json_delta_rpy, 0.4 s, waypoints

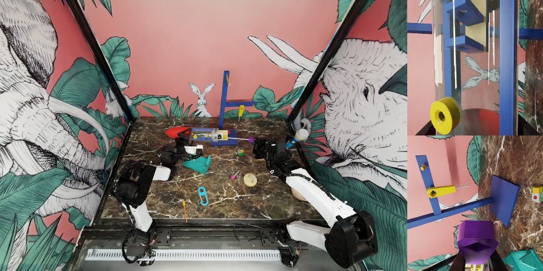R 384 -198 229, 87 18 -46, -46 -2 -89, 23. L 447 124 200, 87 -49 7, 3 -8 -100, 71. Camera -106 52 886, 62 0 -78, 0 -100 0

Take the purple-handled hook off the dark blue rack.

{"right": {"position": {"x": -29.7, "y": -1.2, "z": 5.8}, "rotation": {"roll": 1.6, "pitch": 1.5, "yaw": 4.9}, "grip": 0.00}, "left": {"position": {"x": 2.1, "y": 4.4, "z": -0.1}, "rotation": {"roll": 0.1, "pitch": 0.1, "yaw": 0.1}, "grip": 0.32}}
